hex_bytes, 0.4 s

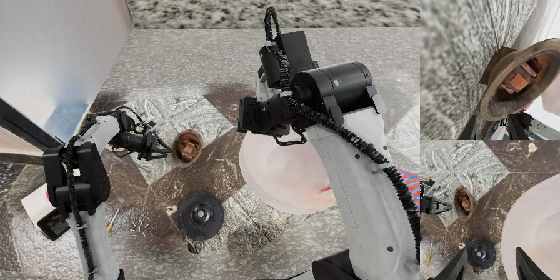R 95 388 274, -22 88 42, 97 24 1, 53. L -161 651 330, 84 54 -4, 54 -83 14, 33. Camera 698, 0 86 51, 100 0 0

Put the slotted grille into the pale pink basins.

7674D1C2886066387181A92D81B351C4CA1898EB84
